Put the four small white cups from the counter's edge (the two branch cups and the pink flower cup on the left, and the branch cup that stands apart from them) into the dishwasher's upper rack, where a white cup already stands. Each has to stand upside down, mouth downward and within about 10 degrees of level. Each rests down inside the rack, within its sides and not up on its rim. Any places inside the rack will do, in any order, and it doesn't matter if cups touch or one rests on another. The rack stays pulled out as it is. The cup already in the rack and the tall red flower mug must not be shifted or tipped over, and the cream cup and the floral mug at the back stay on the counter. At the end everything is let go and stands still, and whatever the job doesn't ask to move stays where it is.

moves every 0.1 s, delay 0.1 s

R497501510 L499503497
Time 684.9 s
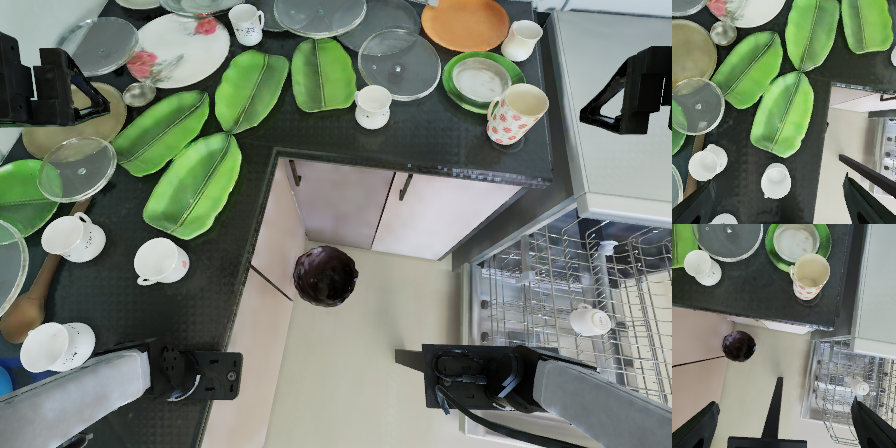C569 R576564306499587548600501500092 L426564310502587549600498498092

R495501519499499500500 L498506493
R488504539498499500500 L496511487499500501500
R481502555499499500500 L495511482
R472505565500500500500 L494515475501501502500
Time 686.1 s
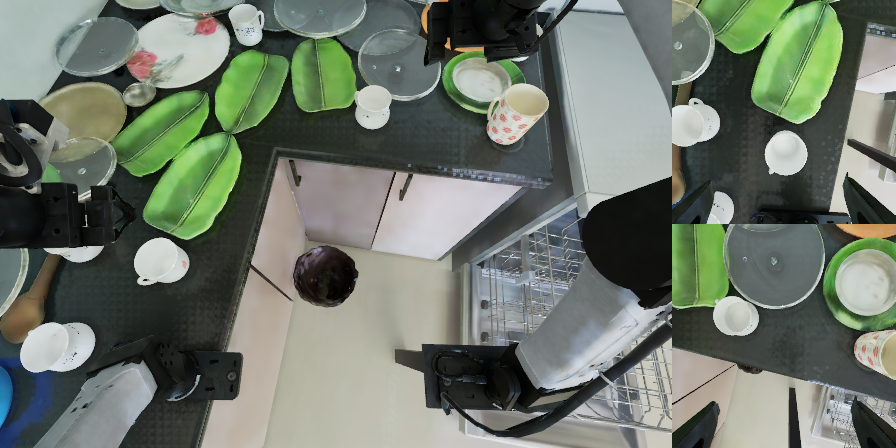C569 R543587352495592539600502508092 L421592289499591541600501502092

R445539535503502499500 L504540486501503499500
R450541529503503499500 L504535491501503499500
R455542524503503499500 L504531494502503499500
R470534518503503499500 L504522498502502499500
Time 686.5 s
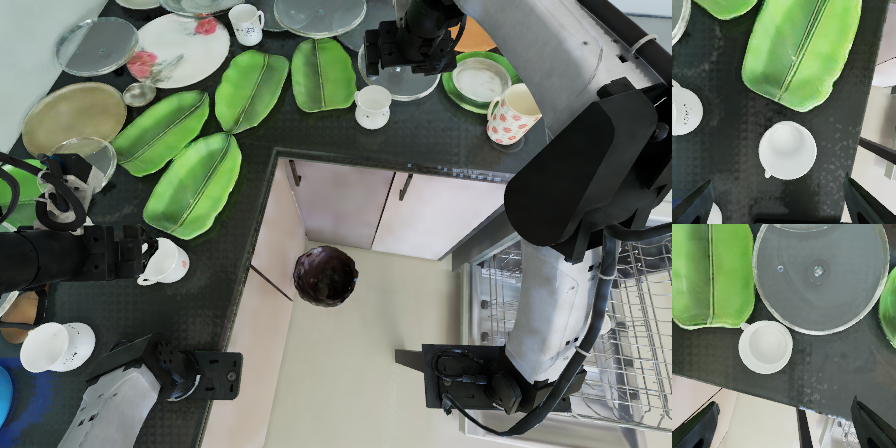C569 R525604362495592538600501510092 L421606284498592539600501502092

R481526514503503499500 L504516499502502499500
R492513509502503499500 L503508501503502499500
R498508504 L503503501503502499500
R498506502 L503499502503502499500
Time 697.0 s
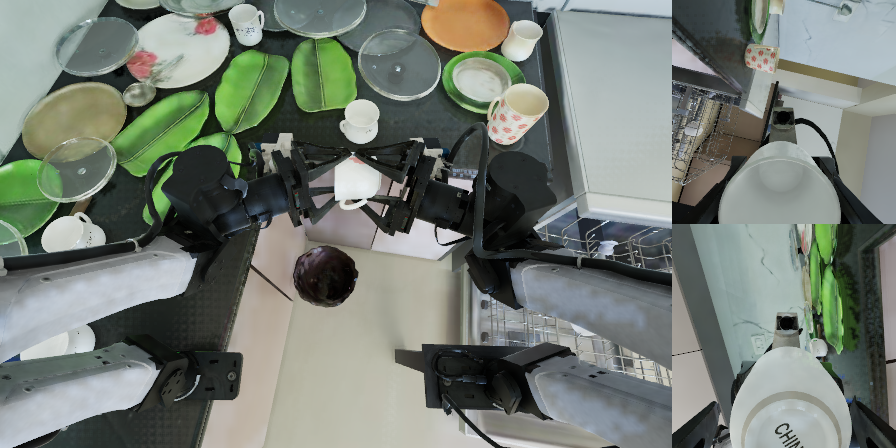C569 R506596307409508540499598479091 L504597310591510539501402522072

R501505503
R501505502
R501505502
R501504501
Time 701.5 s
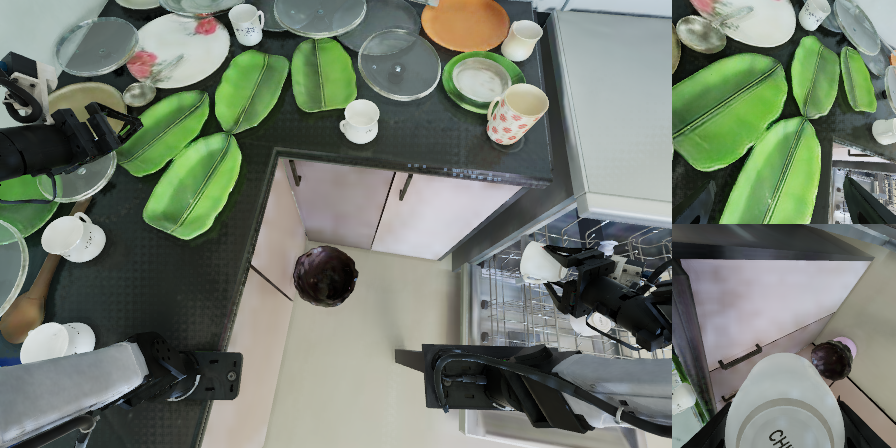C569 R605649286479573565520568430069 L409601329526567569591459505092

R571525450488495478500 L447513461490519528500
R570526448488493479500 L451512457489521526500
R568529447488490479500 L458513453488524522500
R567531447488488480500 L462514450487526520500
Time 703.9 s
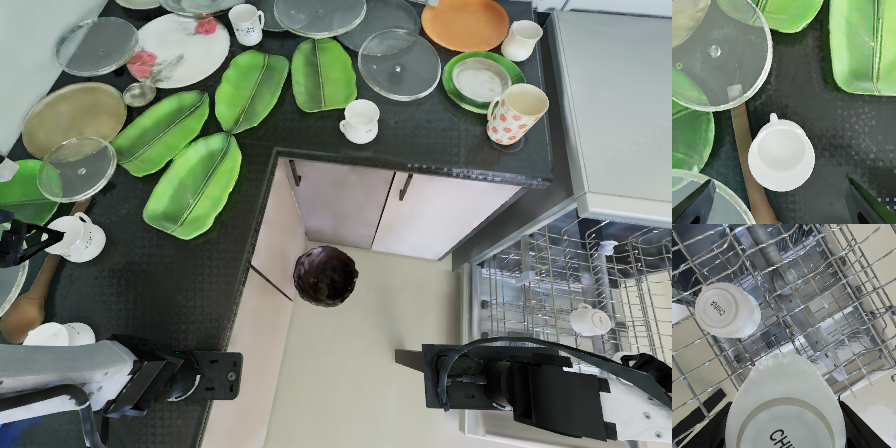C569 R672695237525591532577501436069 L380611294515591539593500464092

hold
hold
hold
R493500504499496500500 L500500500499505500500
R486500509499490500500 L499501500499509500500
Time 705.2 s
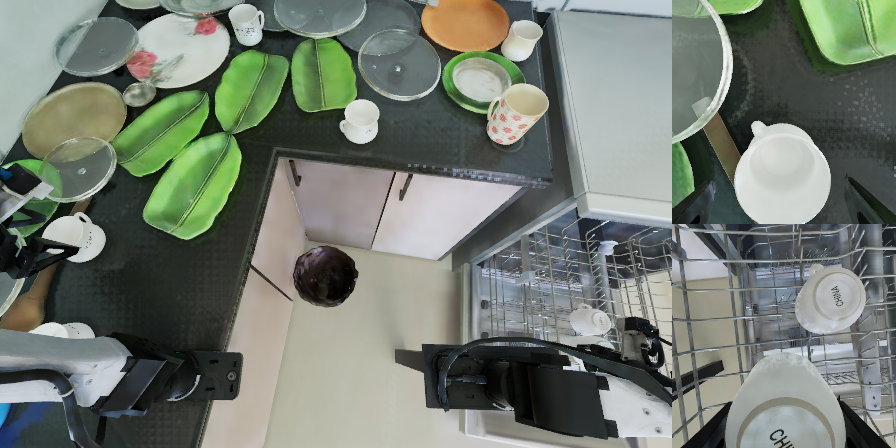C569 R653701246509592539597500476069 L379624295528591532578498438092

R492534507500494500500 L505511505500504501500
R496528506500496499500 L503505505500503501500
R500520506500497498500 L501502504
R500515506 L501501504
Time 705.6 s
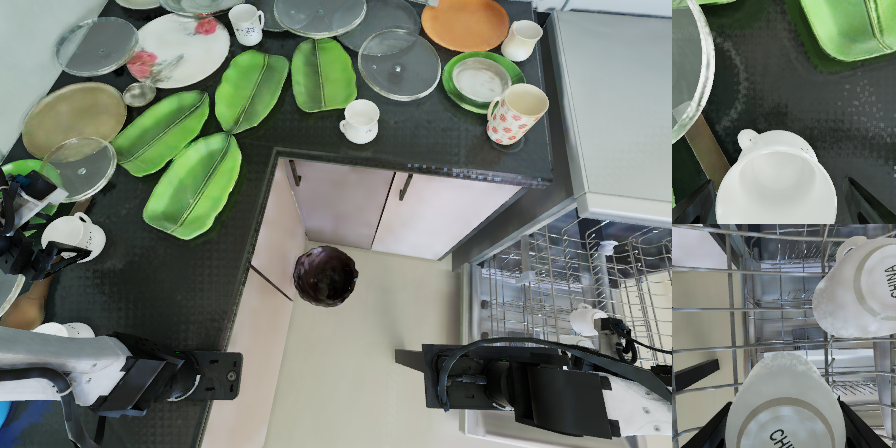C569 R650713246508591540598501480069 L381628295528591531578498437092

R498509506 L501501504501502501495
R498505505 L501501504501502501495
R495505504499498500523 L501501503501502501491
R495505504498498500523 L501501502500502501491
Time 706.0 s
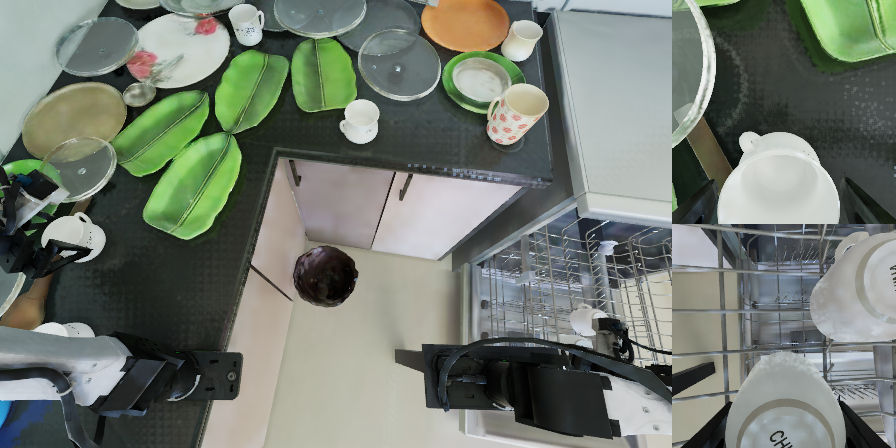C569 R652715247509591541598499480074 L381628295528591531577498436086

R499496504498498501513 L500500501500501500491
R503486505 L499500500500501500491
R509467504 L499491499500500500491
R515449503 L499482499500500501491
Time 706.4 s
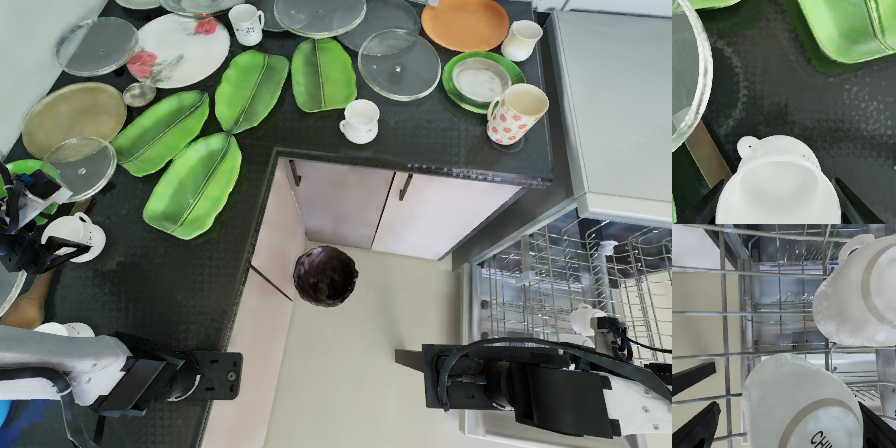C569 R651714248507591541598501481091 L381628296529591531576498435072

R513426502499506499500 L499463499501500501491
R505414502500512501500 L495445501502500504495
R487409503502521506500 L497427496504500507495
R477409504503528509500 L503415490506499509495
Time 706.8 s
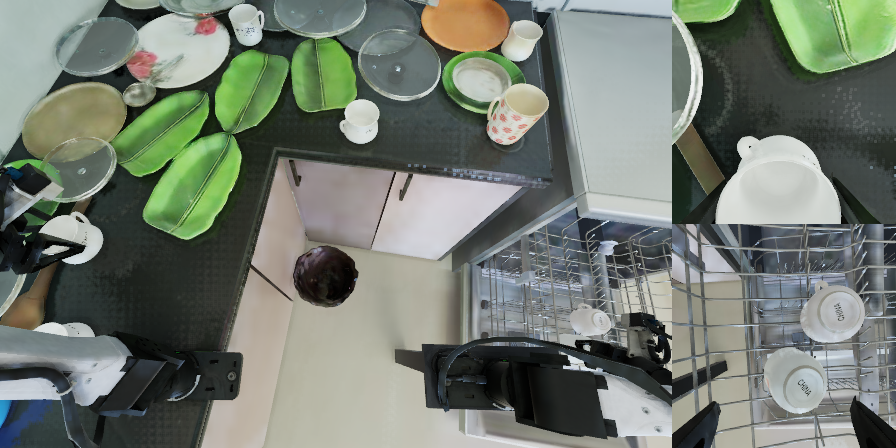C569 R652692248507591541597504476091 L384621294535590527575490435070

R467415515506532513500 L507438508506492509506
R465420524508534515500 L507466531507485509500
R458434542512530517500 L514490546506479502500
R452445555515527519500 L523500549505475495500
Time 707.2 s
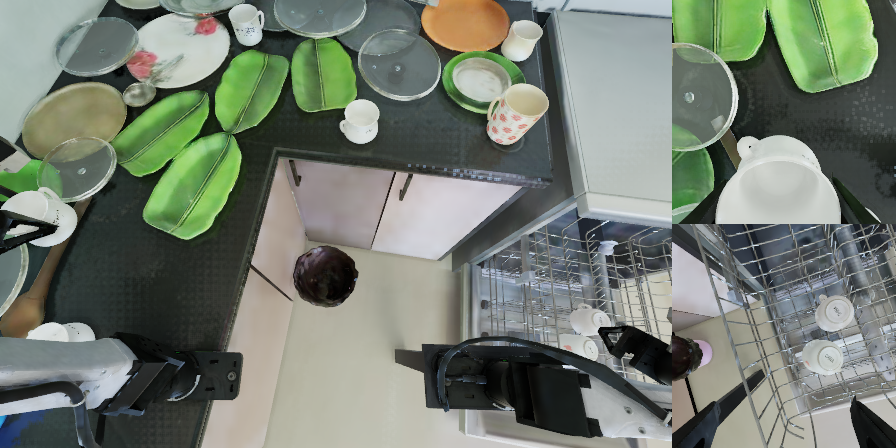C569 R642665253508589544585517451091 L386606299525591534578501438070

R444457562517522522500 L531502547505472490500
R439464564518518525500 L534499547506471487500
R434469562517514527500 L540495545507472484500
R429471560517511529500 L543493543508473482500
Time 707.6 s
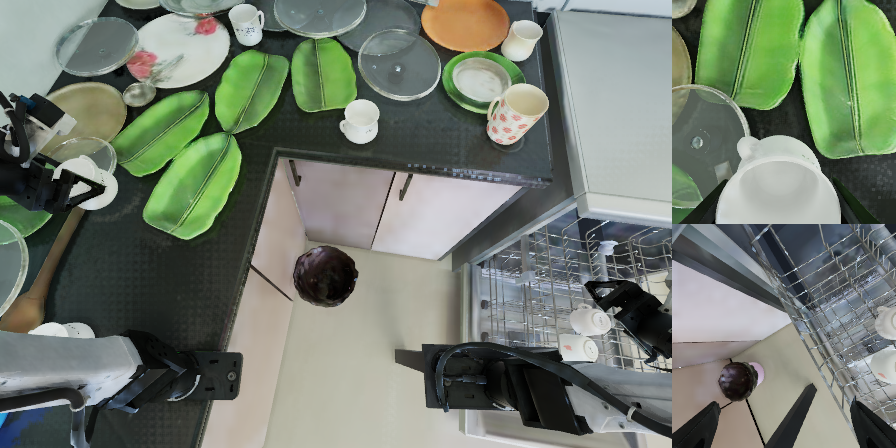C569 R625651273499582557571541443091 L395611317522587543589501454070

R426472556516508531500 L549491540508474479500
R425471554515505532500 L552490537508475477500
R425469550513503532500 L557488532506477473500
R425467547511501533500 L559486528505479471500
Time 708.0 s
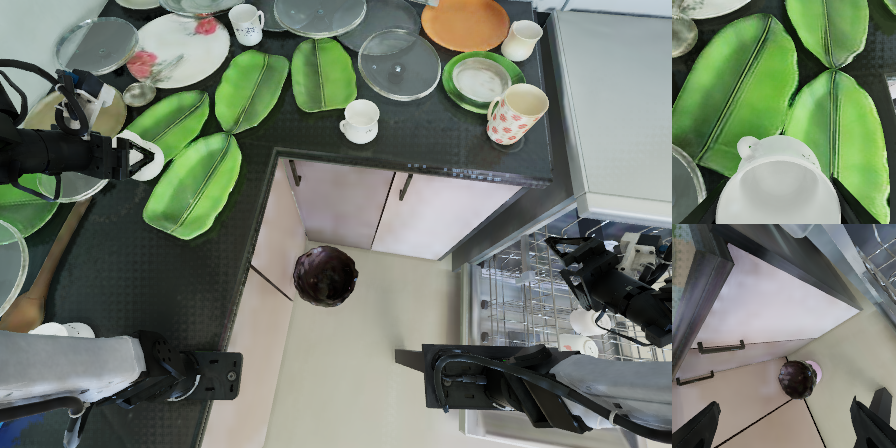C569 R602644292479569570556567451091 L411614332525579556595489472070

R425464542508498533500 L563483523504481469500
R425464536506496534500 L566482518503483467500
R424461529503493533500 L568479511501485465500
R422460522501491533500 L569478506499487464500
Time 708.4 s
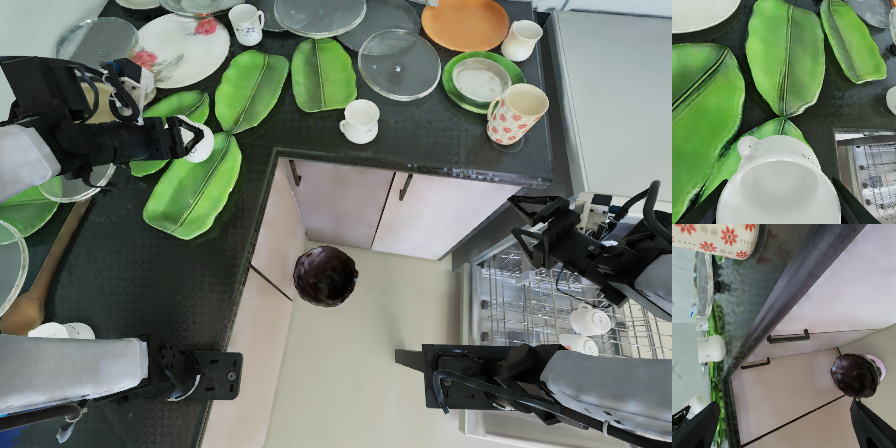C569 R580632309457550575540585466091 L433615341537567564592465483070

R421456514499488532500 L570476499497489462500
R419456507496485532500 L571475494495491461500
R420454497493483531500 L570474485491494461500
R421454489491481529500 L569474479488496460500
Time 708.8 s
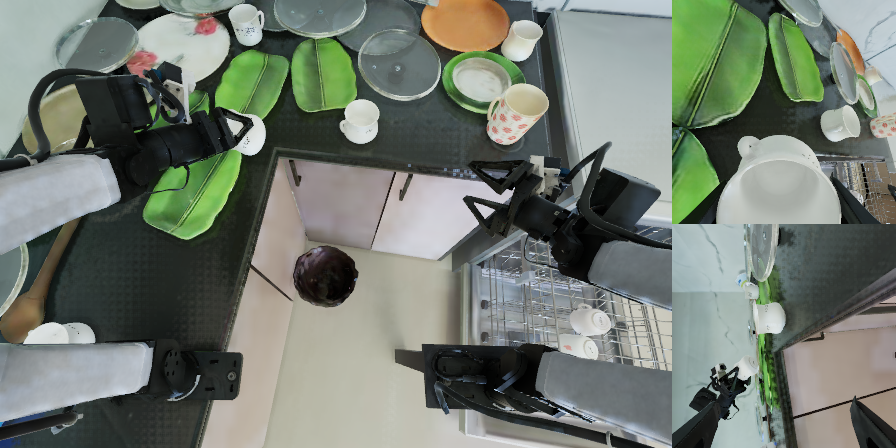C569 R554617317432530567522596480091 L458613341554552566576436488070

R427455480489480526500 L566471472486499460500
R432458475488479524500 L564470467484501460500
R449467475488484519500 L561470459481504461500
R463477477488488514500 L558469454478506462500
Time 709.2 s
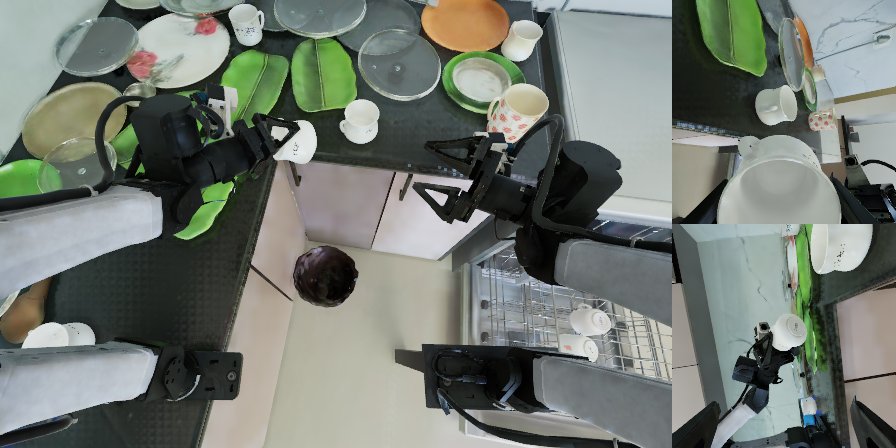C569 R530601314412511547504599483091 L482608332573534559547412494070

R480488484489494508500 L551470450476508465500
R491495489493498505500 L544470450476509467500
R497497493496500502500 L531473459479507474500
R498499494 L521477469482506480500
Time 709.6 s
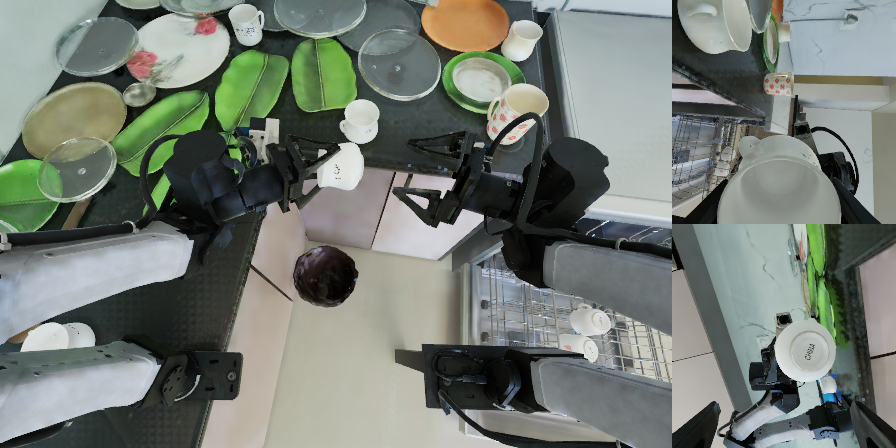C569 R523597311408507538497597475091 L500603316588518544516402509070

R498500494 L509479484488502487500
R498498495 L503480494494500491500
R499500496 L499481499499499494500
L499482500501499495500
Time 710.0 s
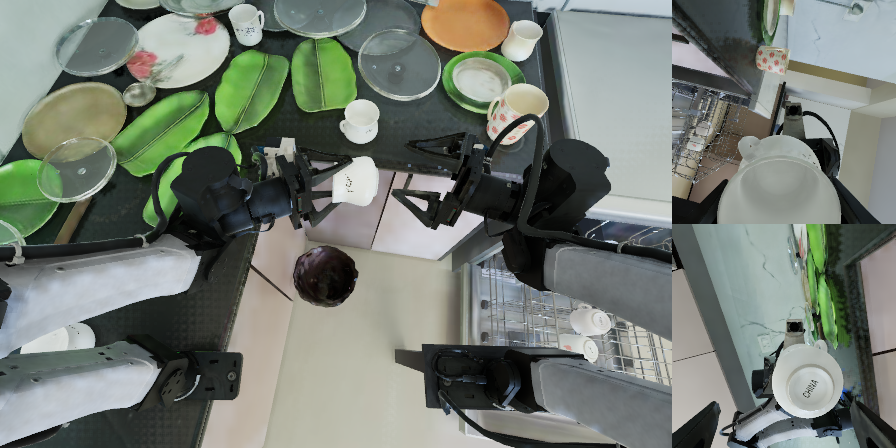C569 R522597309408507537496597474091 L504602310591515538506403523070

L499482501503499496500
L499482501503499496500
L499485501503499497500
L499491502502499498500
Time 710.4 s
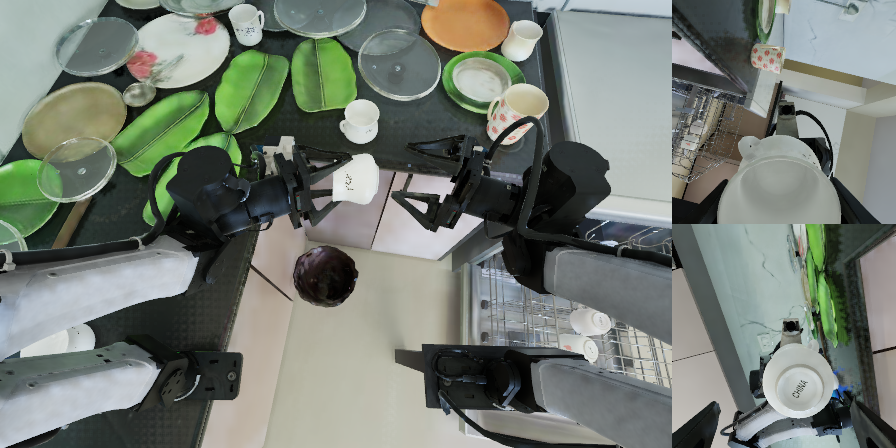C569 R522597309407507537496596474091 L504599309591512539503403523070

L499496502
L500498502
L500499502
L500499502
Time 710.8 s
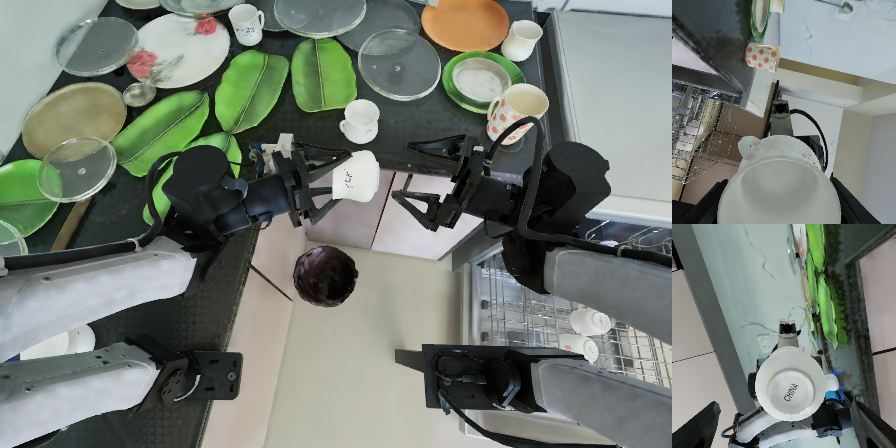C569 R522597309408507538496596474091 L504597309592510539502402522070

L500499502
L500499502
L500499502
L500499502
L500499502
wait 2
R492501500
R484501501502500499500
R475501502503501499500
R470503504502504499500
R472506505500505499500
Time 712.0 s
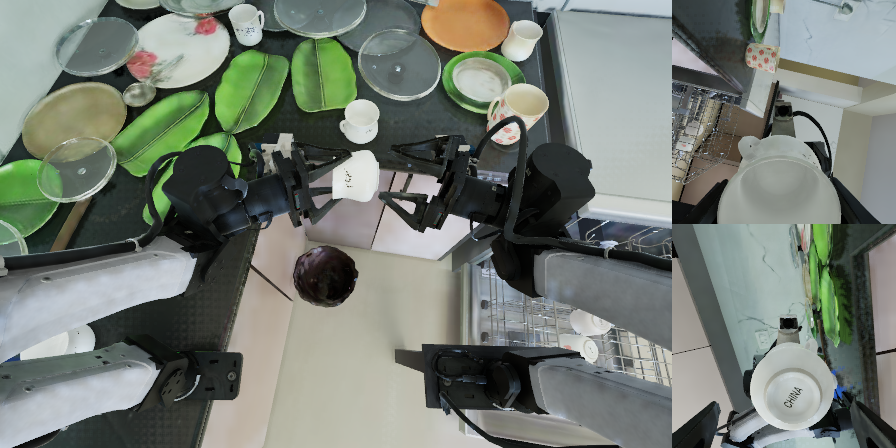C569 R515596307407506535498598478091 L504597309591510539502402522070

R478507506499507498500
R486506508499507498500
R490504507500507499500
R495504507500505499500
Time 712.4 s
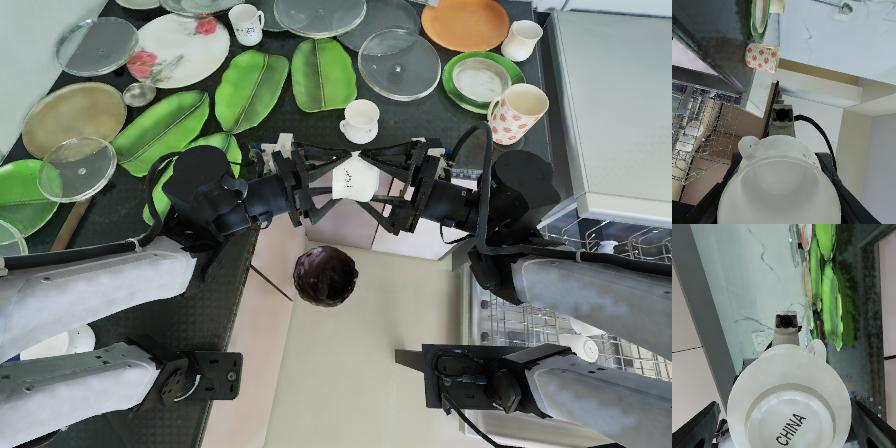C569 R507597307408507538499598479091 L504597309591510539502402522070

R499503506499504500500
R501503506
R500503504
R500503503
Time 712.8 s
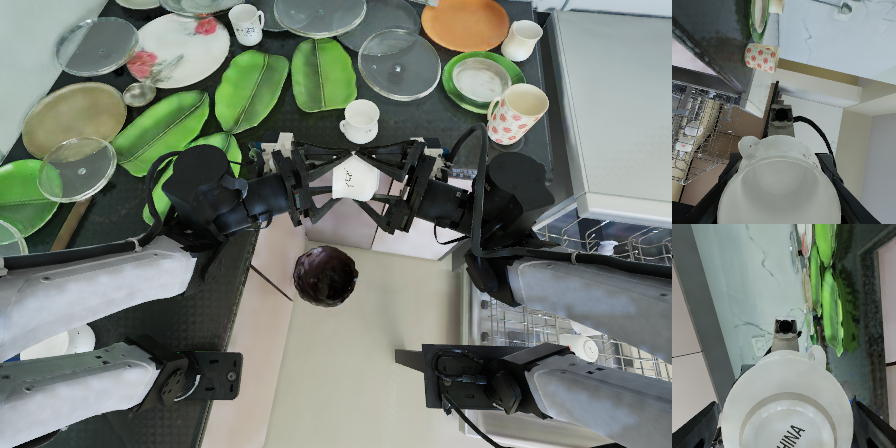C569 R506597308409507541499598479091 L504597310591510539502402522070

R500503503
R500504502
R500502502
hold
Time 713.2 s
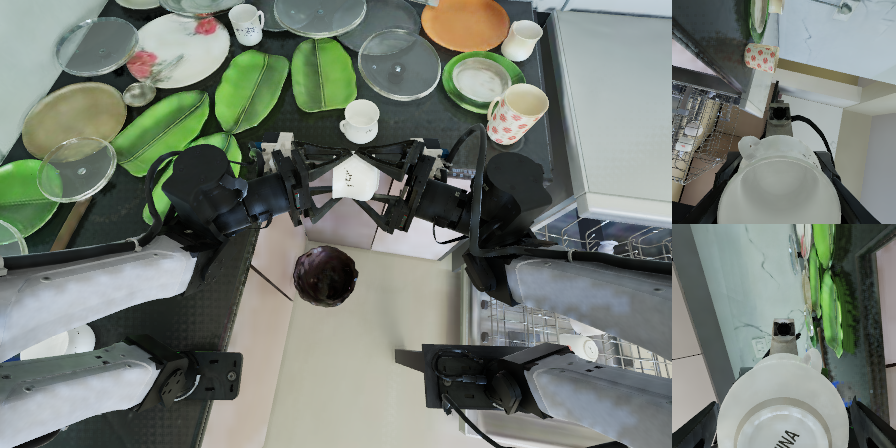C569 R506597308409508541498598478091 L504597310591510539502402521070

hold
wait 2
R500499500501500500495
R500499500501500500495
R500500500500500500491
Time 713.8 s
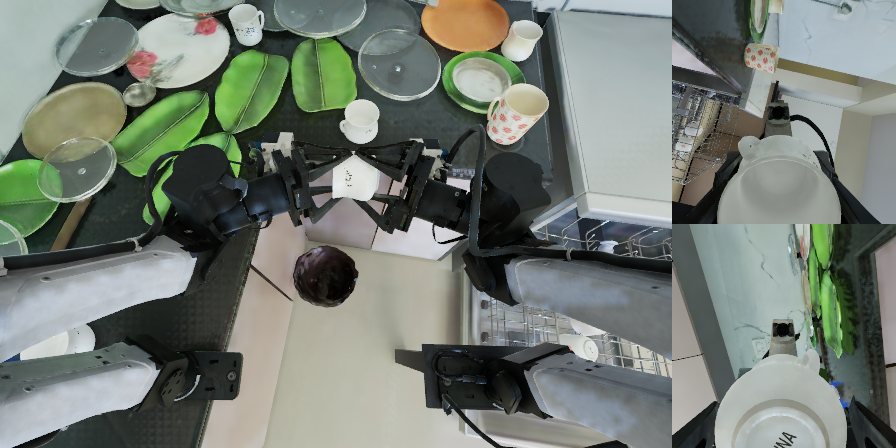C569 R506598308409508541498598478088 L504597310591510539502402521070

R500500500500500500491
R500500500500500500491
R500500500500500500491
R500500500500500499491
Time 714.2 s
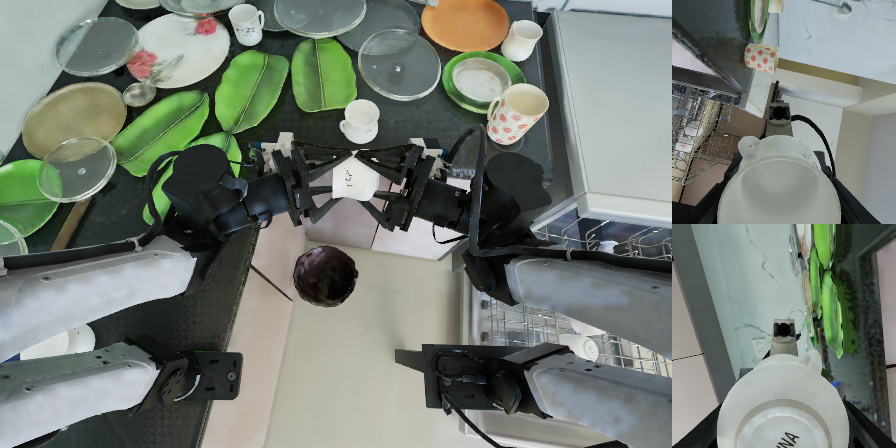C569 R506597308409507541498598479076 L504597310591510539502402521070

R500501500500500499491
R500501500500500500495
R500501500500500500495
R500501500500500499495 L499500500500500500523
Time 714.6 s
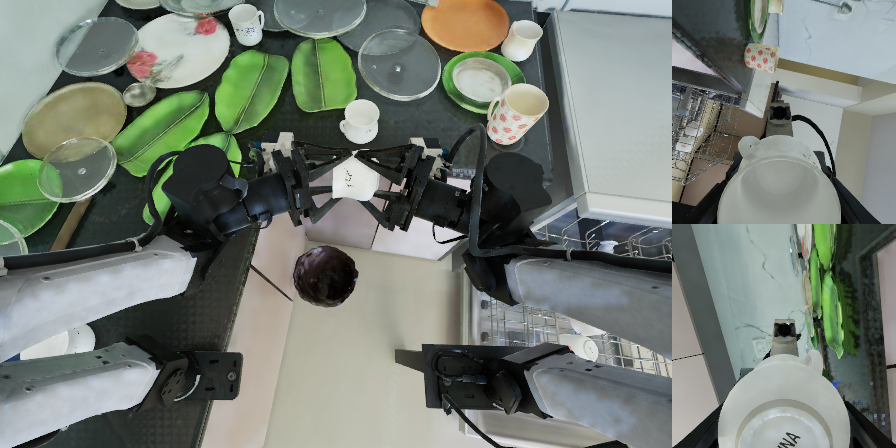C569 R506597309409507541498598479075 L504597310591510539502402521070

R500501500500500499506 L499500500500500500523
R510501503501501499500 L488501499499500500512
R520502506501503499500 L478502497
R540514513497508496500 L458502499499497502500
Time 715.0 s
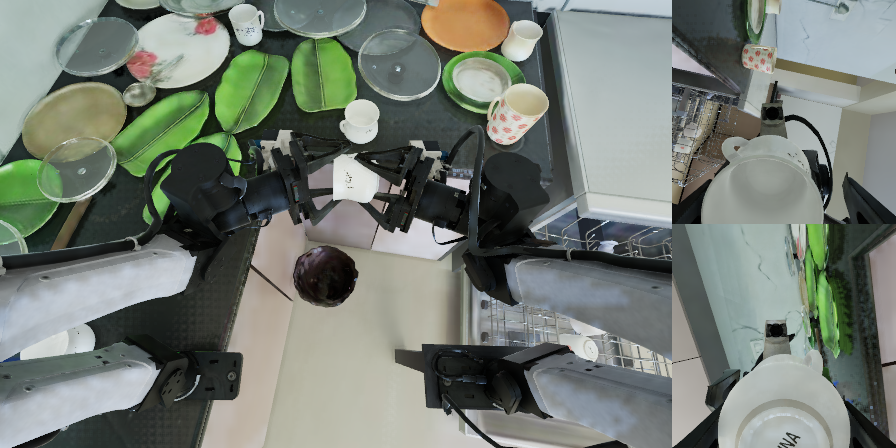C569 R507599309410509542499597477075 L503596311591509540501402520092

R555526517493512493500 L442502500501495504500
R566533516491516491500 L433504513503487508500
R568532512492516491500 L433510521504483513500
R570534504492516491500 L430512525504479517500
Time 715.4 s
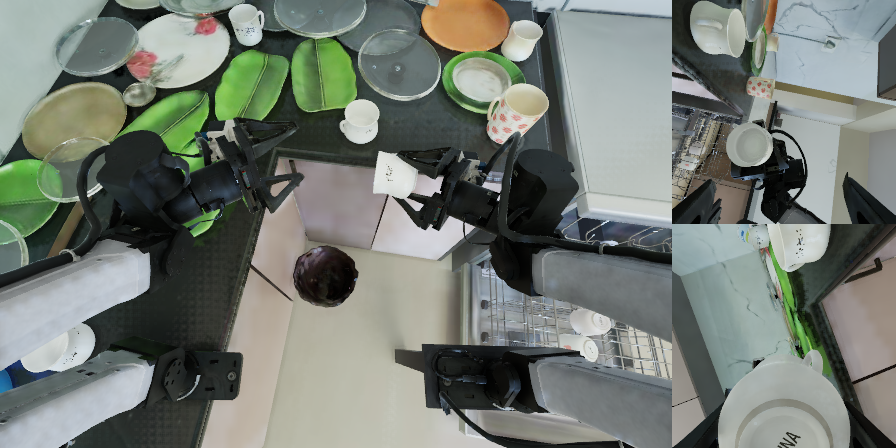C569 R527611316421524556501592461075 L483595317583514553503402521092

R570534499491516491500 L427506527506476519500
R569536489488517493500 L422498525508475522500
R568537483487517493500 L418498522506474524500
R568536477487518493500 L414500512503474526500
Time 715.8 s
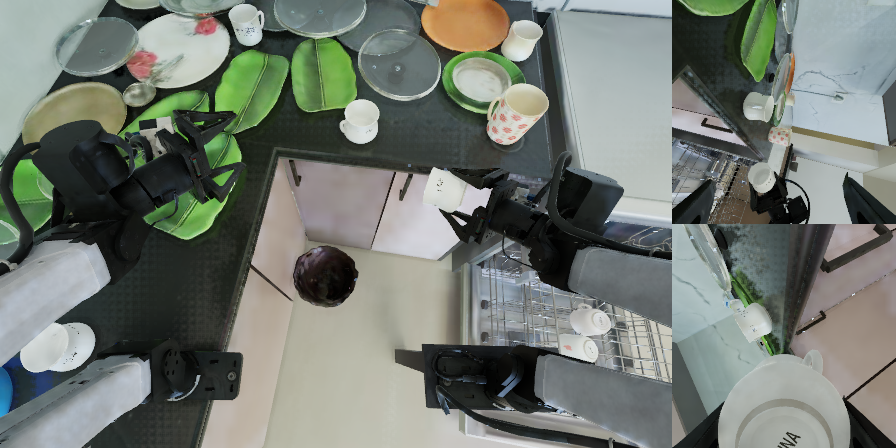C569 R552625314439543566495582442075 L458599326562528574514404525092

R569535474486519493500 L413501504501474528500
R570532472486519491500 L413500492498475529500
R571531470485519490500 L413500484495476529500
R575527471486518487500 L416500473491478529500
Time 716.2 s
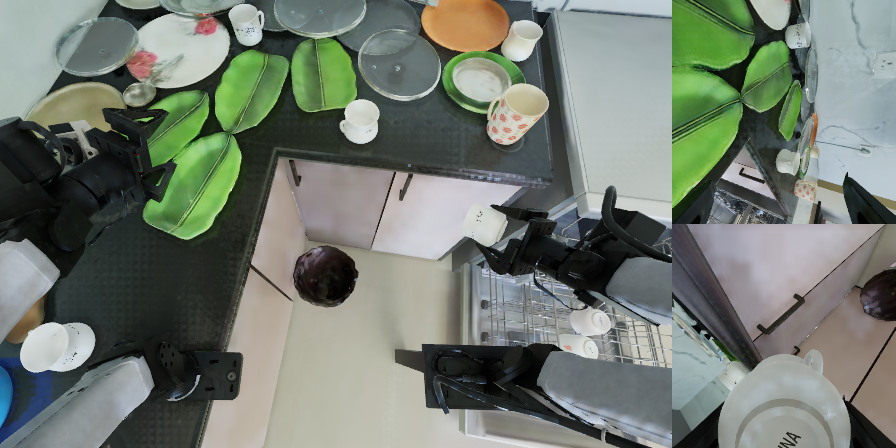C569 R574640302458562566480564426075 L429600326529544585528411536092

R577526468484518485500 L419500464487479529500
R577527462482516484500 L426500453484481528500
R576527457480515484500 L431499445481482527500
R575527452478514484500 L441500435478484525500
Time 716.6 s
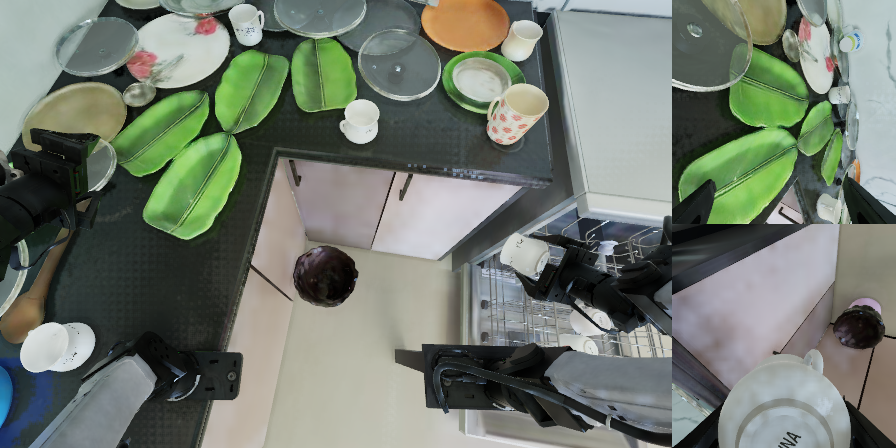C569 R597650290480579558468550420075 L403601313495561579536427559092

R574526448476513484500 L448501429475485523500
R572526444475512485500 L460502422473487520500
R571526440474512486500 L468502417470489517500
R570528438473512488500 L482504414468491513500
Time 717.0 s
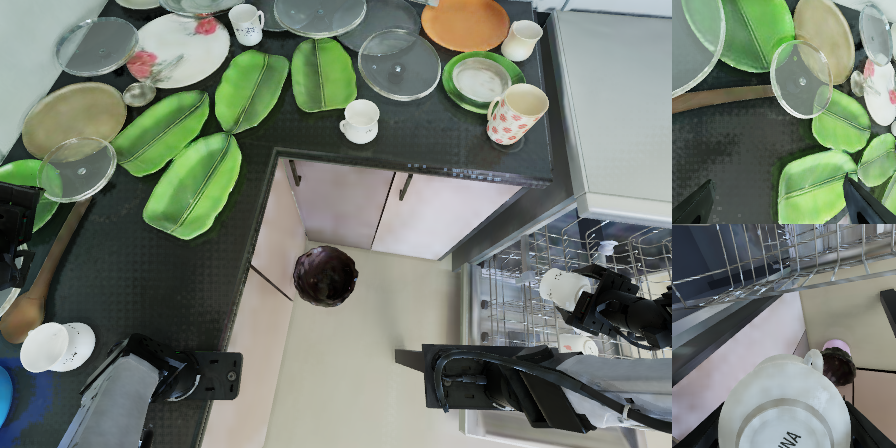C569 R619660273499593538460534415075 L388602290469577557533453582092

R571528437473512488500 L491506413467492509500
R571530437474512488500 L503513418468495505500
R569531437475512488500 L509518424470496502500
R566536438475512489500 L511524446477499500500
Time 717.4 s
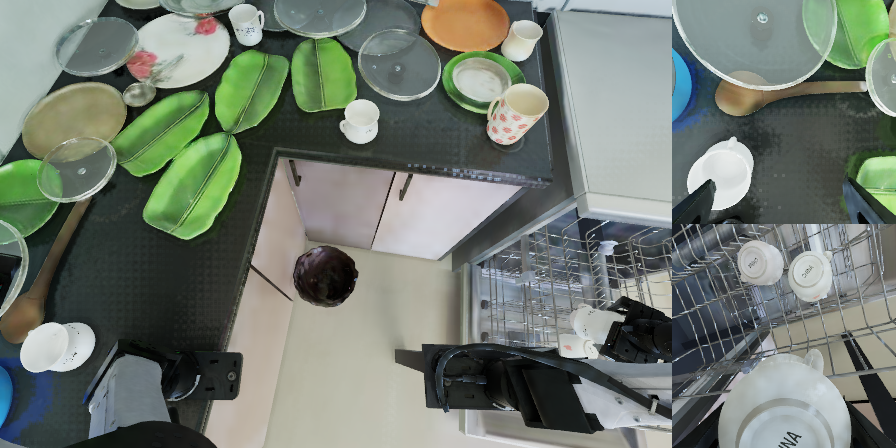C569 R640671255513598512451517414075 L386603262459587526524483595092

R564539440476512489500 L511533465483501497500
R559542445478512489500 L512531481489502495500
R554543449479512489500 L509522488493501496500
R541535459483510490500 L507514493496500497500
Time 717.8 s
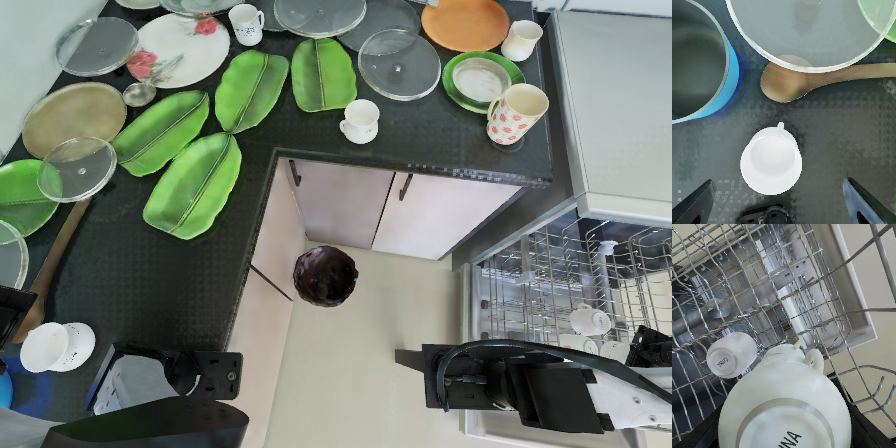C569 R660686240525596489443505418075 L387608252458590512525498597092

R530527468486508492500 L507513494497499497500
R518512478491506495500 L507513495498499496500
R513503484494504496500 L507513495498499496500
R510497488496504497500 L506510496499499497500
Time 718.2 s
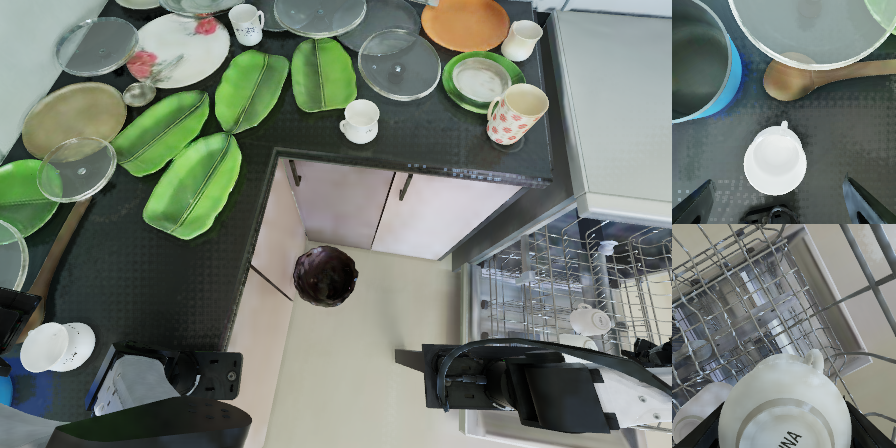C569 R667696233529593477439499421075 L388610252458590511525500597092

R510497489497503497500 L504506497
R509498490498503497500 L503503499
R507498491498503498500
R506499492498503498500
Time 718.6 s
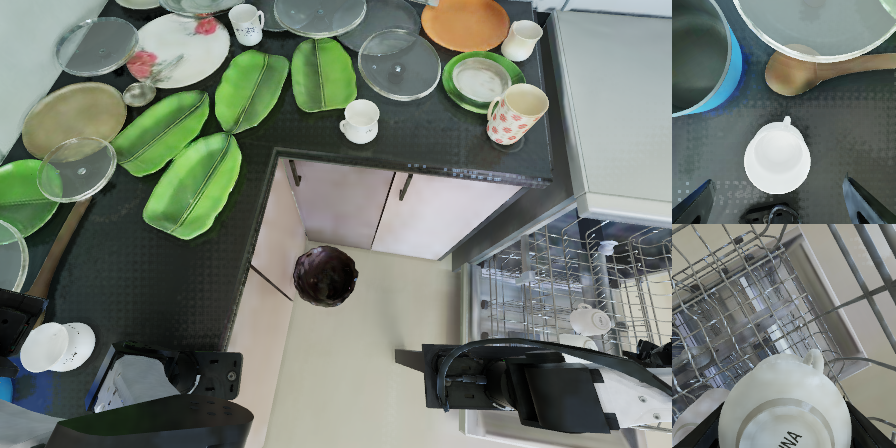C569 R669695231530592475438499422075 L388611251459591510524500597092

R504499496
R501500498
hold
hold
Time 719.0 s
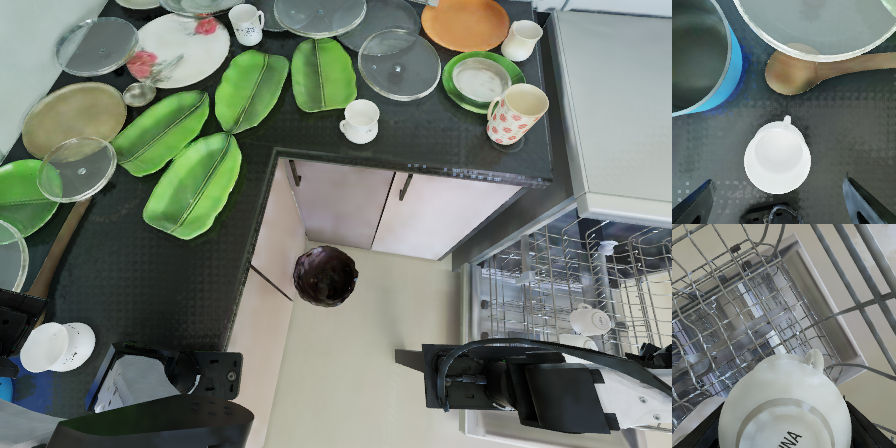C569 R670695230531591473437498423075 L389611251459591510524500597092

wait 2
R500512500 L498512499
R500525500 L496524498500498500500
R497538500 L493534499
R495545500 L493537498
